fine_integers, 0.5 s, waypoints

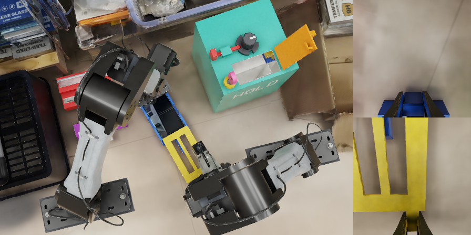R -5 -64 22, 20 6 -98, 28 -96 -1, 14. L 276 51 20, 16 4 -99, 30 -95 0, 27. Camera -8 36 1157, 16 -4 -99, -23 -97 0
-542,-6379,2167,-30597,-4282,-3184,1390,27631,5142,1976,-30745,-4748,-2547,2742

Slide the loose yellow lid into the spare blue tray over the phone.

-1061,-6582,1974,-30632,-4501,-2612,0,27630,5182,1954,-30704,-4799,-2582,0
